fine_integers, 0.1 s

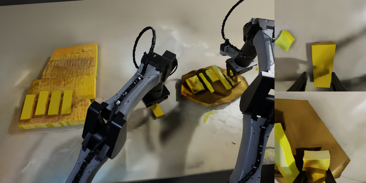R 463 -433 59, 1 -1 -100, 27 -96 1, 31. L 384 -83 31, 1 -2 -100, 34 -94 2, 44. Camera 23 22 707, 53 -6 -84, -12 -99 0
46340,-43331,5927,31041,4349,192,3090,38436,-8350,3071,30739,5437,166,4450

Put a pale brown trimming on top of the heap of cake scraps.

46343,-43566,6454,30956,4233,312,2888,38524,-8418,3676,30634,5402,307,4458
